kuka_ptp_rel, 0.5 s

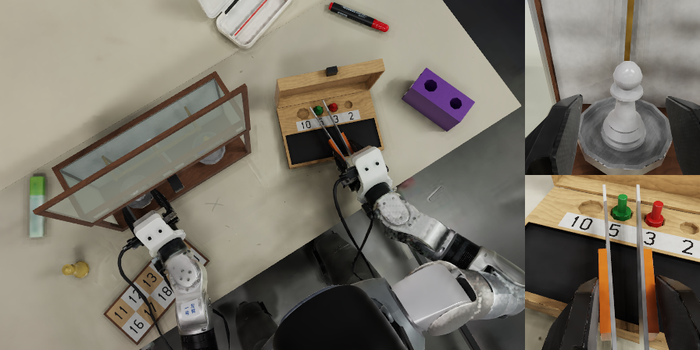R joints 20 -41 10 -33 41 11 -26, 248 -217 38, 91 -7 -40, -7 -100 2, 29. L joints -15 23 -15 -10 -24 14 25, 373 144 77, 99 5 -12, 5 -100 0, 46. Camera 151 26 952, 15 -10 -98, -54 -84 0

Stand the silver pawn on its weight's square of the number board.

R: GRIP(27.2)
L: PTP_REL {A1 -1.20, A2 -0.54, A3 0.08, A4 2.43, A5 0.36, A6 -1.12, A7 -0.50}
L: GRIP(31.1)
